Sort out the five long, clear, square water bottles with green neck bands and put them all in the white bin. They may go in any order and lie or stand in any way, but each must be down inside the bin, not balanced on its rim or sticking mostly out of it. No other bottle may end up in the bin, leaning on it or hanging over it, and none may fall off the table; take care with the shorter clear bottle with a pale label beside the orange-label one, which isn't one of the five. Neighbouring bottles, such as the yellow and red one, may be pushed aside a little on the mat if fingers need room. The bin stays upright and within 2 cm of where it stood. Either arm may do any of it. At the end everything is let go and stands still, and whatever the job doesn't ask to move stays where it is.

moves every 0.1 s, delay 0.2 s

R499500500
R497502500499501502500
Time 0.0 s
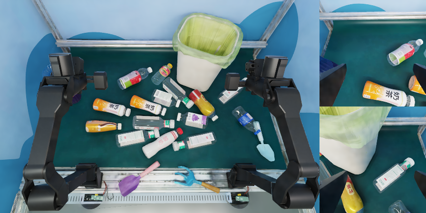C562 R584649364496564576600505501087 L431644359501564577600500499087

R495504501498502505500
R492505502498502507500
R488507502497503509500
R484509502496503511500
R482511502495504512500
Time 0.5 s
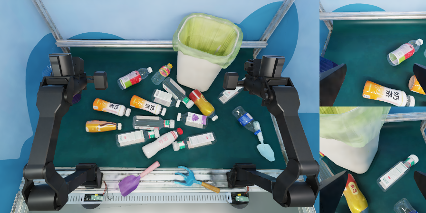C562 R582651365494566575599511498086 L431644358501564577600500499087

R481512501494505513500
R478513501493506515500
R477514501492507516500
R474515500491508517500
R472516499490508517500
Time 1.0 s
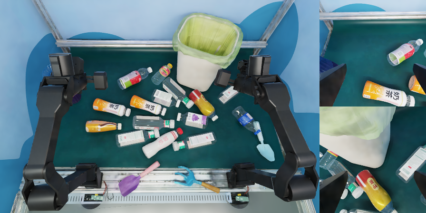C562 R573657365486571569594531487086 L431644358501564577600500499087

R472517497489509517500
R471517496488510517500
R470519494486511517500
R469519493485512516500
R470518492485513515500
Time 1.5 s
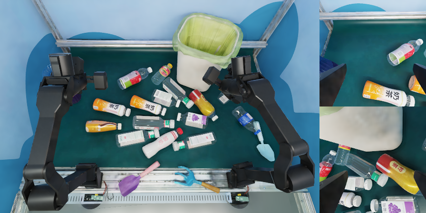C562 R559665364476578558578551464086 L431644358501564577600500499087

R470518490485513515500
R469518488484513514500
R470519487483514512500
R471518486483514511500
R473518485483514510500
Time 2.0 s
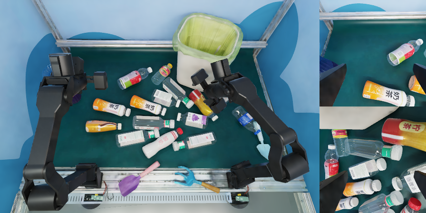C562 R544675359468584543553554435086 L431644358501564577600500499087

R473518484483514509500
R474518483483514507500
R476516482484514506500
R478515483485514505500
R480514483485513504500
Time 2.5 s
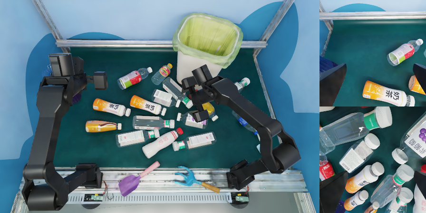C562 R531685350464590527527537411086 L431644358501564577600500499087

R482514483486512503500
R483513483487512502500
R485512484488511501500
R487510486489510501500
R489508488491508501500
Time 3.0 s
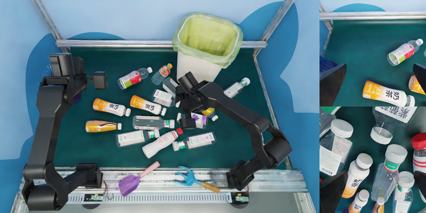C562 R522692341465593513505516401086 L431644358501564577600500499087

R492507490492507500500
R493506491494506500500
R495504493496504500500
R497502496498503500500
R499501499
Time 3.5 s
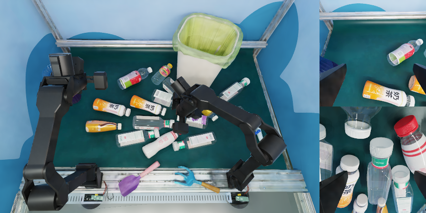C562 R518696336466594506492503400086 L431644358501564577600500499087

hold
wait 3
R500506500500499500466
R500512500499499500466
R500516500499499500480
R500516501
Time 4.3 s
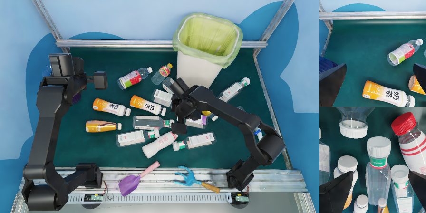C562 R517697335466594505490502400061 L431644358501564577600500499087

R500510500
R500510499
R499512500
R499516500
R500516500
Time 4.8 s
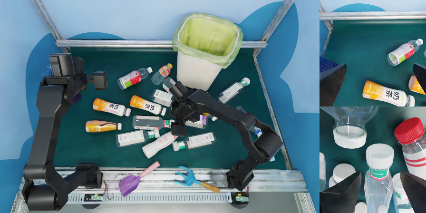C562 R517703335466594504491501400051 L431644358501564577600500499087

R500510499
R500511499
R500513500
R501516500
R500510500
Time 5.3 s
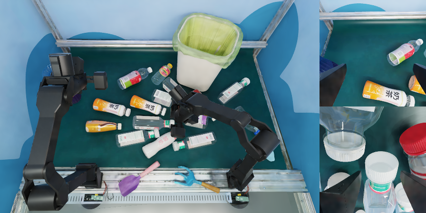C562 R517710336466594504491501400051 L431644358501564577600500499087

R500505499500500500460
R500501500500500501460
R500501499500500500462
R500501499500500500465
R500493500503499501465
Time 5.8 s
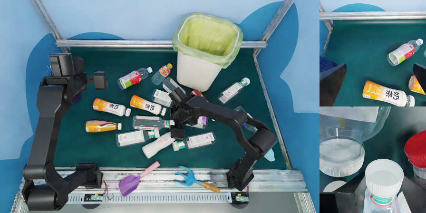C562 R517713336466594504491501400037 L431644358501564577600500499087

R500484502506497503465
R500475504509495503490
R500471505511493503490
R500467508514492503490
R501465510515491503490
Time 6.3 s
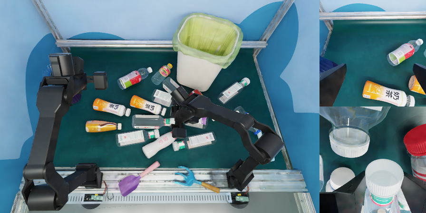C562 R517706337462592510495509401037 L431644358501564577600500499087

R503463512516490502490
R504463514517490502490
R506462517518491501490
R507461518518492501490
R508460520518492500490
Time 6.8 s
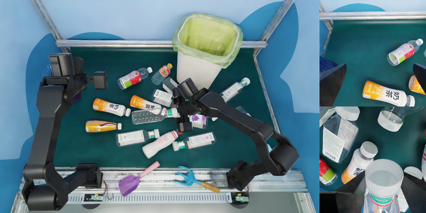C562 R518689343455585527511535407037 L431644358501564577600500499087

R509460521518492499490
R510458522519493499490
R511458522519494499490
R512458523519495498490
R512458524519495497490
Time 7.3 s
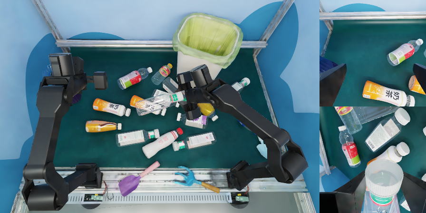C562 R521669354450574545523562425037 L431644358501564577600500499087

R513458525519496496490
R514457525519496496490
R515458525519496495490
R515459525518497495490
R514460525518497494490
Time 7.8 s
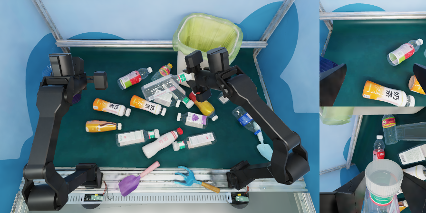C562 R528647367450559563532581450037 L431644358501564577600500499087

R514460524519497494490
R515461524518498494490
R515462524518498493490
R515462524518498492490
R515464524518498491490
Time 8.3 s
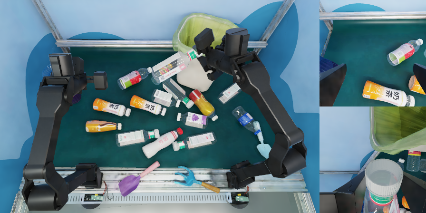C562 R535627380451542577543588479036 L431644358501564577600500499087

R515466523517499491490
R514468522517500491490
R513470520517499490490
R513470519517499489490
R513472518516500488490
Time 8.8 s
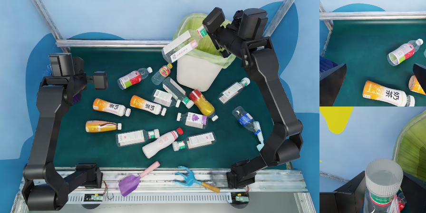C562 R542610393454525585556583506036 L431644358501564577600500499087

R511475517516500488490
R510478516515500488490
R510482516514500487490
R509484513513501488490
R508486512512501489490
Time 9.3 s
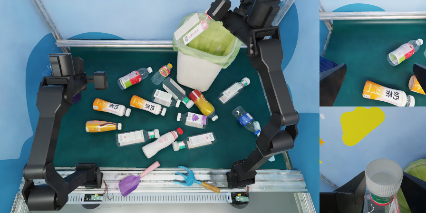C562 R548597402457510590571565527036 L431644358501564577600500499087

R506488510510501490490
R505489508509501491490
R504491505507500493490
R503493504505500495490
R501496502502500497490
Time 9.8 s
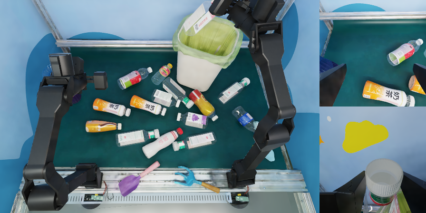C562 R551591407459502591581545536036 L431644358501564577600500499087

hold
hold
hold
hold
hold
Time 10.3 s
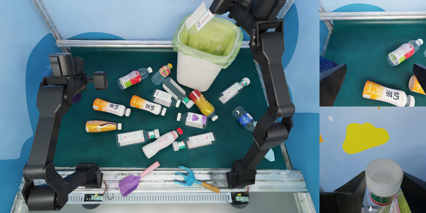C562 R552590408458501591583541538036 L431644358501564577600500499087

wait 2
R500507504499500498490
R501530517495502492490
R501559531489503483490
R502588540483503475490
R503605539480500470490
R505610531478497468490
R506608521478495468490
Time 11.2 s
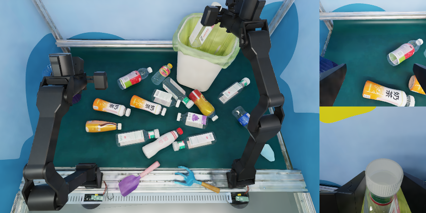C562 R552617420464526589592524531036 L431644358501564577600500499087

R506596511480493472490
R506576504484492478490
R504546501490494487490
R502518500496498495490
R501502500
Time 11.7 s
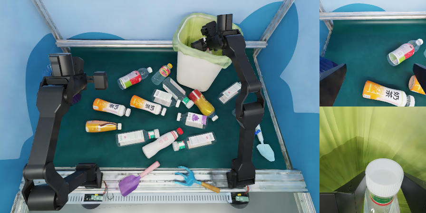C562 R555665426476568570591491540036 L431644358501564577600500499087

hold
hold
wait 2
R500501500500500500540
R500499500500500500540
R500500500500500500540
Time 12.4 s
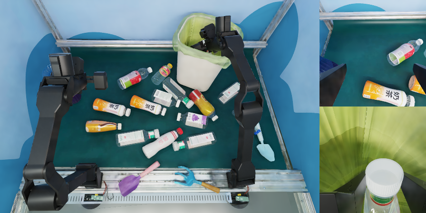C562 R555667426477569568591489541037 L431644358501564577600500499087

R500499501500500500527
R499488501503502502506
R498476502507504504500
R500463499509506506500
R501455497509507508500
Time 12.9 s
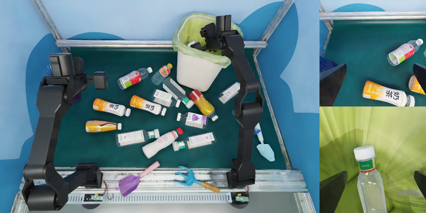C562 R555665426478567571592490539087 L431644358501564577600500499087

R503451489507507509500
R504450482506506509500
R502454474504504506500
R500458469503502504500
R498462464501501503500
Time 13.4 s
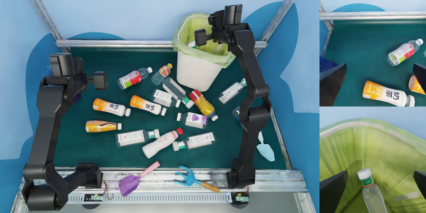C562 R556641422478554581596498527086 L431644358501564577600500499087

R498464462
R498467461500500503500
R498468462501500503500
R497472465501500504500
R497474467501500505500
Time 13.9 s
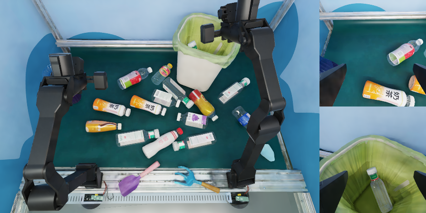C562 R556622404477551583597502526086 L431644358501564577600500499087

R498477471501501506500
R499480475501502506500
R498485481501501505500
R499488485500501504500
R499494492
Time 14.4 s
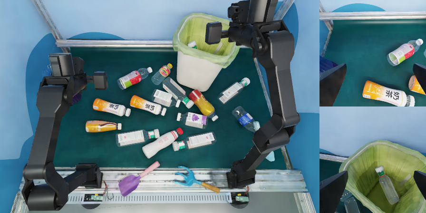C562 R554610390474547584596510524086 L431644358501564577600500499087

R500497497
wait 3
R499501500
R496503500499500502500
R492508501496500505500
R487512501494500507500
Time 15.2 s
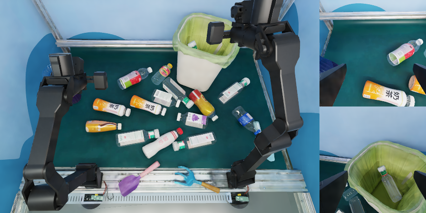C562 R554608387473547584596513523086 L431644358501564577600500499087

R483515500493500509500
R479520499491501510500
R476524498488502512500
R473527497486502513500
R471530496484502514500
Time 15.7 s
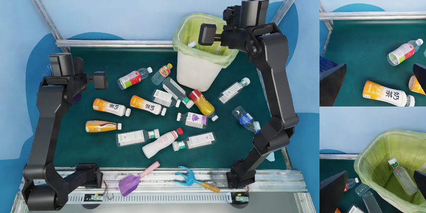C562 R546615387468552579594529519086 L431644358501564577600500499087

R469532494483503515500
R467534491482504515500
R465536488480505514500
R465538485479506514500
R465539482477507513500
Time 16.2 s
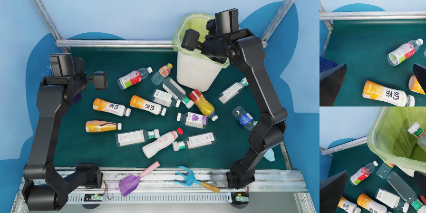C562 R531631383458564564584554501086 L431644358501564577600500499087

R465540480476507512500
R466539477475508511500
R467540474475510510500
R469539471475511508500
R471539469474511506500
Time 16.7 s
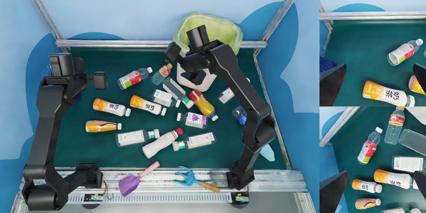C562 R514651372451576542569563466086 L431644358501564577600500499087

R472538467474512505500
R476538466475512503500
R478536465476513501500
R481533465477513500500
R484531466478513499500
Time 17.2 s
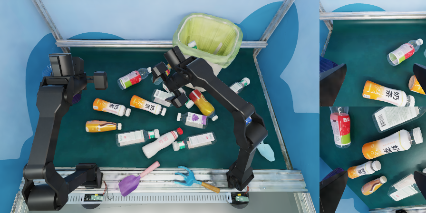C562 R501671355451585518553545428086 L431644358501564577600500499087

R486530466479512497500
R488528467480511496500
R491525469482511496500
R493522471484511495500
R495519474486510495500
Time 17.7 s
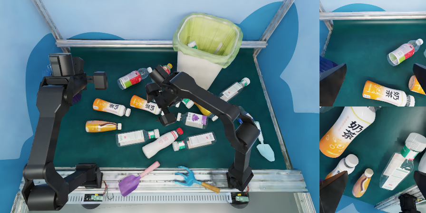C562 R494686338457590496536513408086 L431644358501564577600500499087

R496517477488508495500
R497514480490507496500
R498511484493505497500
R499508489495504497500
R499504493497502498500
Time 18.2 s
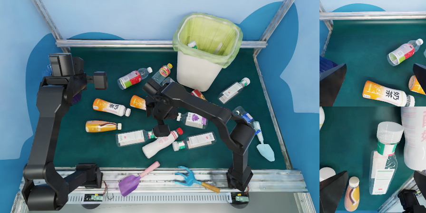C562 R492694326463591484521491403086 L431644358501564577600500499087

R500501497
hold
hold
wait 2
R500507499500500500463
R501513498500501500463
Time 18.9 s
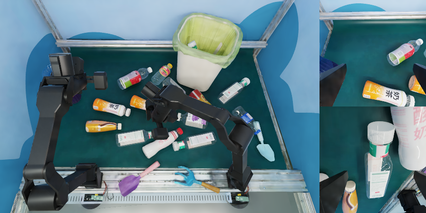C562 R492696323465592481519487403086 L431644358501564577600500499087

R501515497500502500478
R501514497
R500510499500501500506
R500510499
R500512499
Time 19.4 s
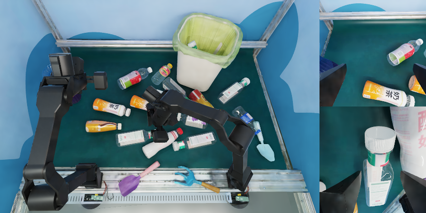C562 R493702322464592482517487402049 L431644358501564577600500499087

R500515498
R500514498
R500510499
R500510499
R500513499
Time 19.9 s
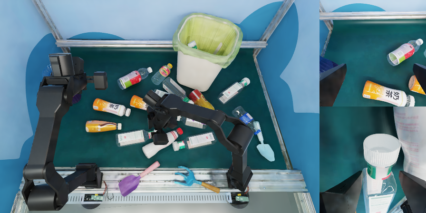C562 R493708321464591482517487402047 L431644358501564577600500499087

R500516498
R500511499
R500505499500500500460
R501501500500500500460
R501501500500500500468
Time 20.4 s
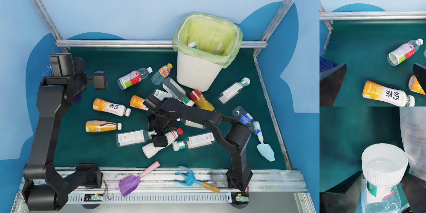C562 R493713321464591482517487402040 L431644358501564577600500499087

R500501500500500500480
R500494500502499501480
R499486501505497502480
R499478503507496504490
R500474504509495504490
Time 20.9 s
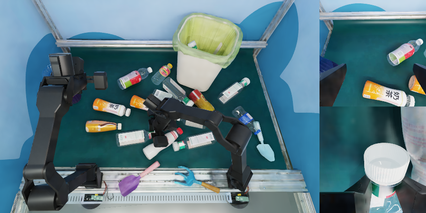C562 R493712321463591483517489402021 L431644358501564577600500499087

R502470506512494505490
R504468507513493505490
R506469511514492505490
R507468514515491505490
R510468519517491505490
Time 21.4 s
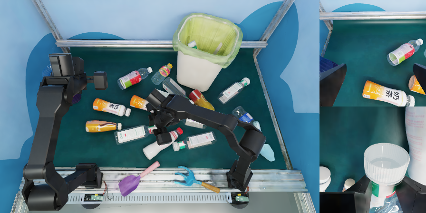C562 R493698324457590495528508404021 L431644358501564577600500499087

R512468521517492504490
R514468524518493503490
R515468525518493503490
R516467527518494503490
R517467529518495502490
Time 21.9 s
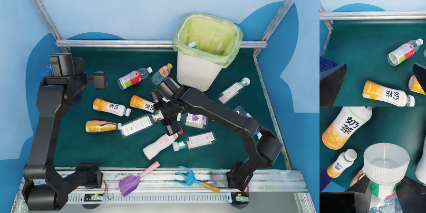C562 R498682334450586513540536416021 L431644358501564577600500499087

R519466529519495501490
R520467529519496500490
R521466529519497500490
R521466530519497499490
R522465530519498499490
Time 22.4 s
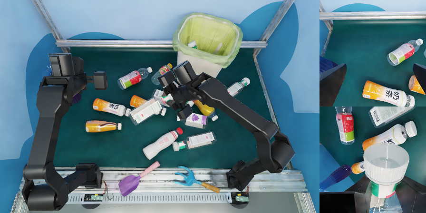C562 R507665349445577534546561435021 L431644358501564577600500499087

R523464528518498499490
R523464527518499498490
R523464527519499497490
R522464525518499496490
R523463525518500496490
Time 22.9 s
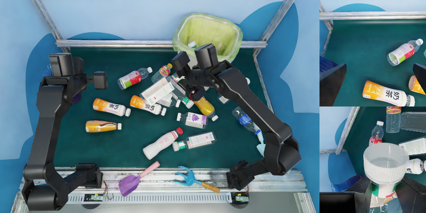C562 R518647364445564554549577459021 L431644358501564577600500499087

R522464523518501496490
R523465522518501496490
R523464521517501495490
R522464520517501494490
R520466518517501494490
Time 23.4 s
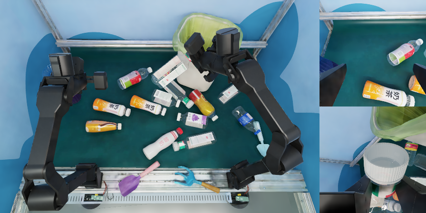C562 R529629377449548571555582484021 L431644358501564577600500499087

R520468518516502493490
R520469517515502492490
R520470517515503492490
R518472516515503491490
R518474515514503491490
